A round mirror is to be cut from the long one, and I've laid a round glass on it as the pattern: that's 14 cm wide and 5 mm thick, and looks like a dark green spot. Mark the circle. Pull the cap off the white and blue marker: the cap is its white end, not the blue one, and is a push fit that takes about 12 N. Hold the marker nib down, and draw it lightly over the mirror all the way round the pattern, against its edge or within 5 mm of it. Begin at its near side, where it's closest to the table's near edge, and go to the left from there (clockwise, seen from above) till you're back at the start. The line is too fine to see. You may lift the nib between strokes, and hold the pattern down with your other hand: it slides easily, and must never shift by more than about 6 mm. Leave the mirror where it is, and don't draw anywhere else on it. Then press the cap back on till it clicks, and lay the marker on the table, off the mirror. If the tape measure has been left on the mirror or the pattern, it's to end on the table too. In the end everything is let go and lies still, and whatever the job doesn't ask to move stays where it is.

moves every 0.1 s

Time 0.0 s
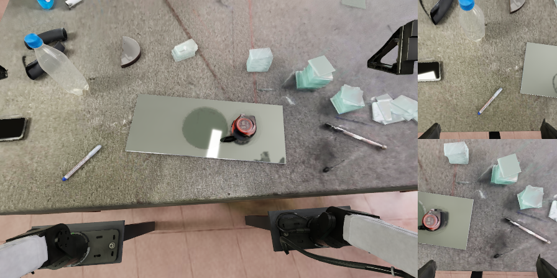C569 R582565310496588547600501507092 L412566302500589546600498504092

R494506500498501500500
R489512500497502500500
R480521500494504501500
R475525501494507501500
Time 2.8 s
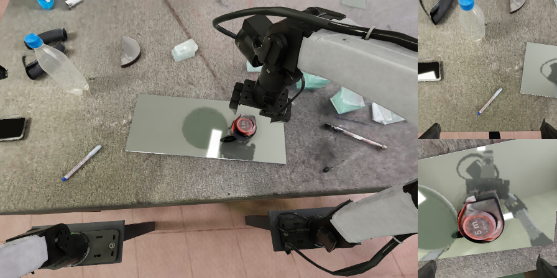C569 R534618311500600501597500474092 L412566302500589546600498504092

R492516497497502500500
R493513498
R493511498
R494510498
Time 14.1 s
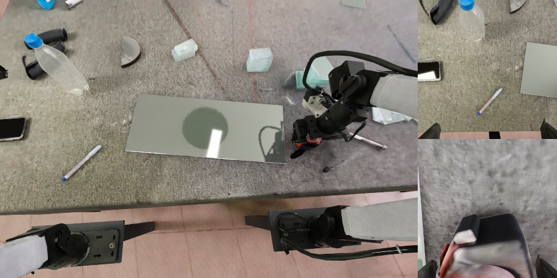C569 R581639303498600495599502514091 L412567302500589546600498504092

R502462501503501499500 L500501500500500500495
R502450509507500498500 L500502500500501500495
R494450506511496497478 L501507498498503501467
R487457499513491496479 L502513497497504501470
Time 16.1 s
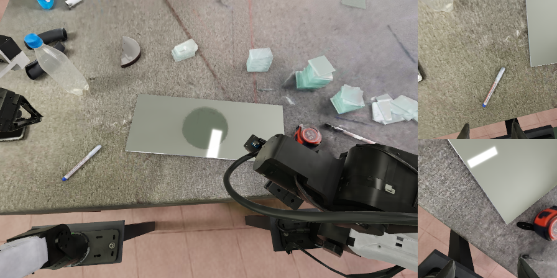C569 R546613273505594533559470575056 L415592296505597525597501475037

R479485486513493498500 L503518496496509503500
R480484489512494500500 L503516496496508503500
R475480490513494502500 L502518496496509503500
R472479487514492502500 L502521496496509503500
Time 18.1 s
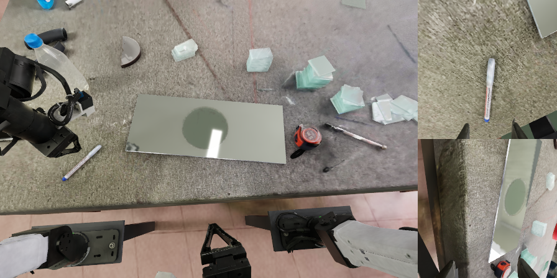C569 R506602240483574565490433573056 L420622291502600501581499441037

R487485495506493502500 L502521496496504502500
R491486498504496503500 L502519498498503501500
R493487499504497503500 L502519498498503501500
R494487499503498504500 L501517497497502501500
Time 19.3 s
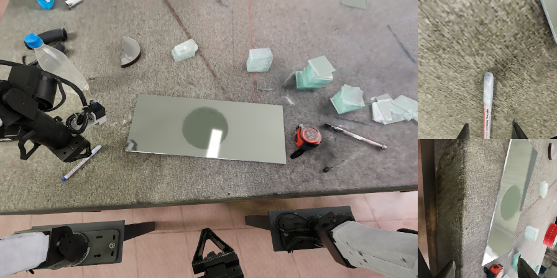C569 R504601239481572567484430570056 L421632291501600500579499439037

R495488500502499505500 L501505497
R495488499502499505500 L501504498
R495488499502499505500 L500504498
R496490500501500504500 L500504498
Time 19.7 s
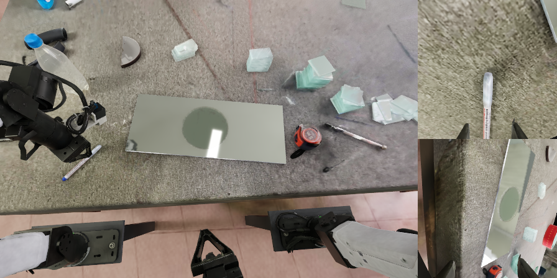C569 R504600239479571567485430570056 L421633291501600500579499439037

R497491501501500503500 L500504498
R498492501501500503500 L500504498
R498492501501500503500 L500504498
R498492501501500503500 L501504498
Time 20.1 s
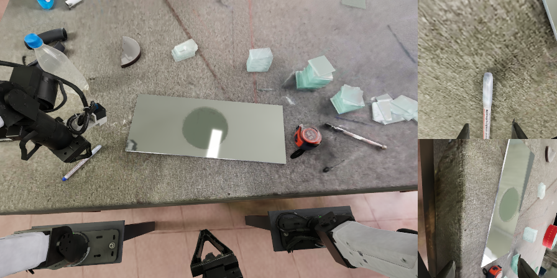C569 R504600239479571567485430570056 L421633291501600499579499439037

R498493501501500503500 L501502499
R498493501501500503500
R498493501501500503500
R498492501501500503500
R498492501501500503500
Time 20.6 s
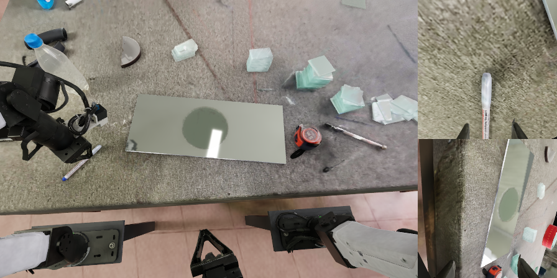C569 R504600239479571567485430569056 L421634291500600499579499438036

R498493500
R499493500
R499494500
R499494500
R499494500
R499494500
R498494500
R499494500
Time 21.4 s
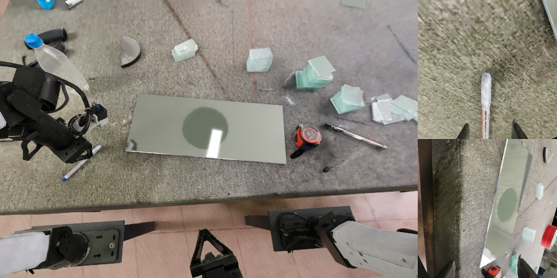C569 R503599239478570568485429569056 L421634291500600499579499438036

R499495500
R500496500
R500496500
R500497500 L500503501
R500497500 L500505502
R500497500 L500506502
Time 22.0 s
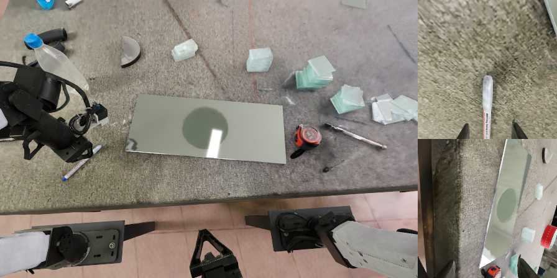C569 R503599239478570568485429569056 L421634291500600499579499438036

R500497500 L500507501
R500497500 L500509501
R500497500 L500509499
R500497500 L500509498
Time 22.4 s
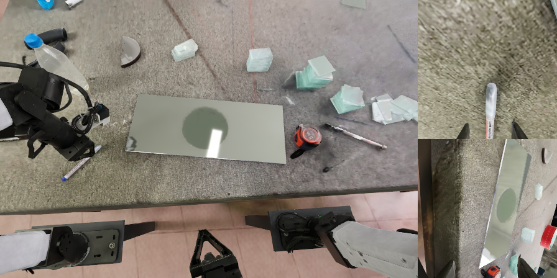C569 R503599239478570568485429568056 L421636293500600500579500438036

R500497500 L500509499
R500497500 L500508499
R500498500 L500509498
R500498500 L500510497
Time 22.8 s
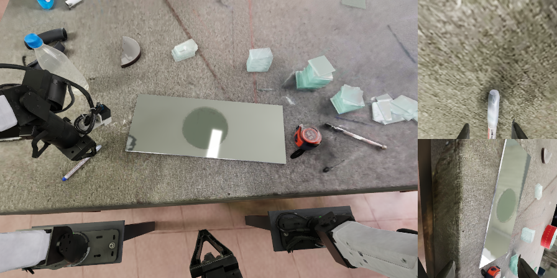C569 R503599239478570568486429569056 L421639294500600500579500438036

R500498500 L501509497
R500498500 L500509496
R500498500 L500510497
R500498500 L500509496
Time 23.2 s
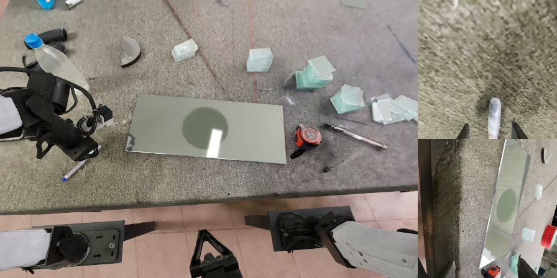C569 R503599239478570568486429569056 L421641294500600500579500438036

L500509495
L500510496
L500509497
L500510496
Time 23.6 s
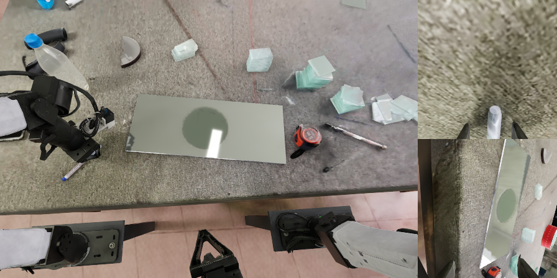C569 R503598239477570568486429569056 L421643293500600500579500438036

L500510496
L500500500
L500500500500500500500
L500499501
L500498500
L500497500
L500497500
L500497501501500500463
L500497502501500500463
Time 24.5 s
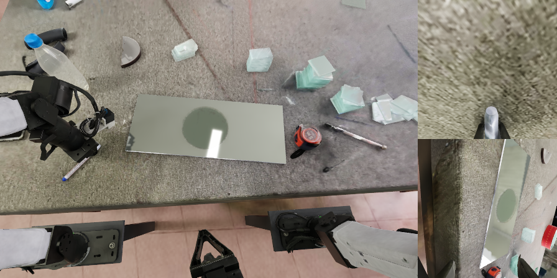C569 R503598239477570568486429569056 L421643293500600499579500438011

L500497501501500500488
L500497502501500500489
L500497502501500500489
L500497502
L500497502
L500497502
L500497502
L500497502
L500497502
L500497502
L500497502
L500497503
L499497503
L500498502
L499498503
L499498502
L499498502
L499498502
L499498502
L499498502
L500498502
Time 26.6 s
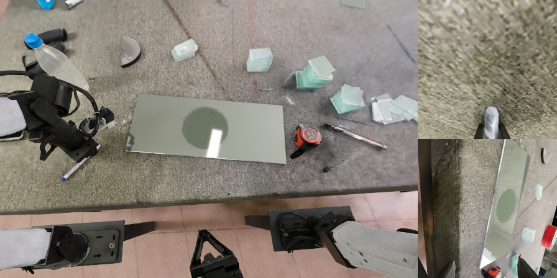C569 R503598239477570568486429569056 L421643293500600500578500438012

L500499502
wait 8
L499497503501500500490
L499493505503500500490
L499486510506500501490
L499480514509500501490
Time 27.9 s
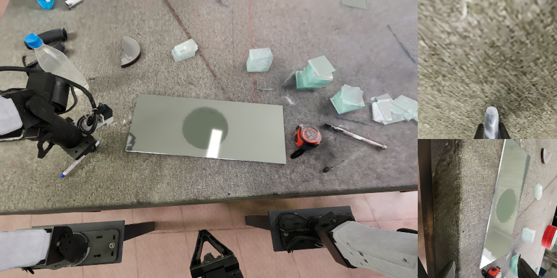C569 R503598239477570568486429569056 L421640296500600505578503438012

R499500501 L509477510506499500490
R497500501 L518478503501498499490
R495501501 L529485493494497497490
R493502501 L534489487490495496490
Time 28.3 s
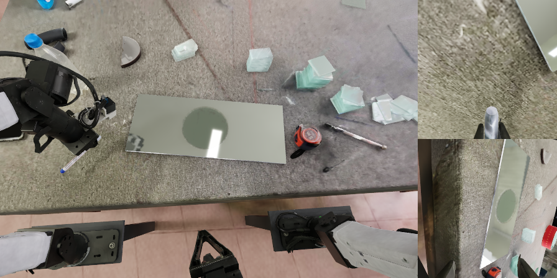C569 R503598239477570568487429569056 L427633296500600503577502437012

R492503502 L536493484488493496490
R491504502 L538495484487492495490
R490505502 L540498482485491494490
R490507503 L542500480483491494490
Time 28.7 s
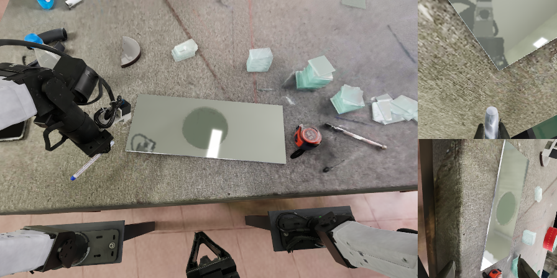C569 R501597238475570567488429570056 L439629290503599490579492439012

R489508504502500497500 L543500479483491494490
R489509504502500497500 L543499479482491494490
R489509504502500497500 L543498478482491494490
R489509504502500496500 L544498478482491494490
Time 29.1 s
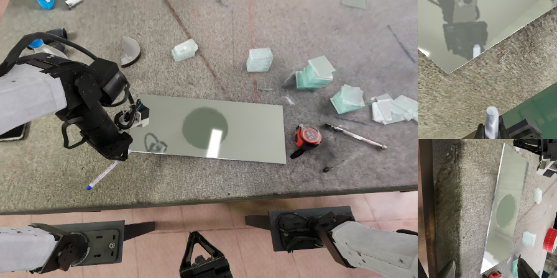C569 R499597238475570567488429570056 L452627284507596474580479444012

R489509505502500496500 L545498477481491494490
R489509505502500497500 L545497476480491494490
R489509504501500497500 L545497476480491494490
R489508504501500497500 L545496476480491494490
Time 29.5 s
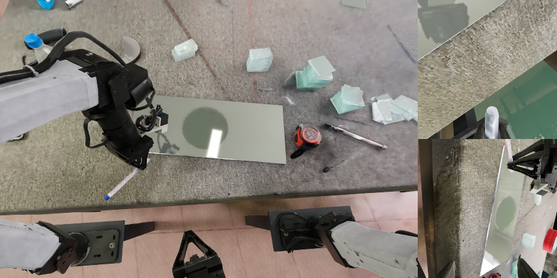C569 R497597239475570567488429570056 L465624278513590459581466452012

R489509504502501497500 L545496475480491495490
R489510504502501496500 L545496475479491495490
R489510504502500496500 L545496474478491495490
R490510505501500497500 L545495475478491495490
